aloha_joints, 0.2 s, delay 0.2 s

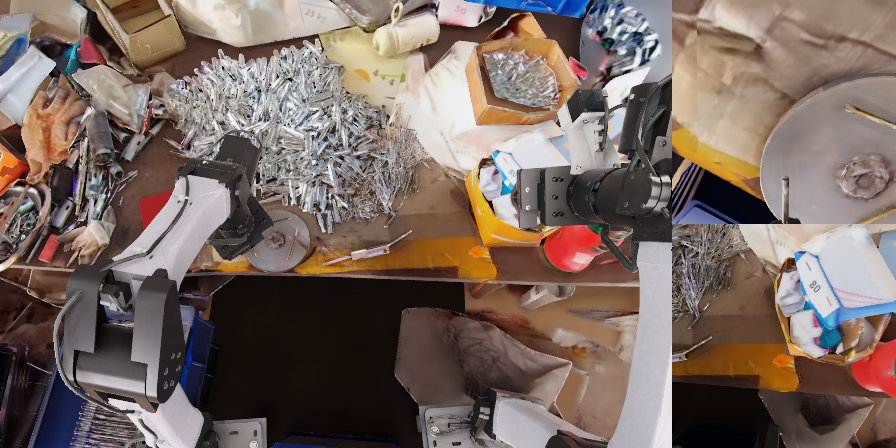R joints -14 77 99 -84 -5 -12, 278 -285 316, 47 -2 -88, -2 -100 2, 92. L joints -14 107 77 -58 2 -48, 334 151 58, 1 -2 -100, 56 -83 2, 3. Camera 34 10 841, 39 -2 -92, -7 -100 0
[-0.241, 1.873, 1.339, -1.013, 0.030, -0.844, 0.03, -0.244, 1.341, 1.734, -1.463, -0.084, -0.208, 1.00]

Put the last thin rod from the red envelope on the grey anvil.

[-0.304, 1.888, 1.281, -0.894, 0.013, -1.011, 0.00, -0.244, 1.341, 1.734, -1.463, -0.084, -0.208, 1.00]
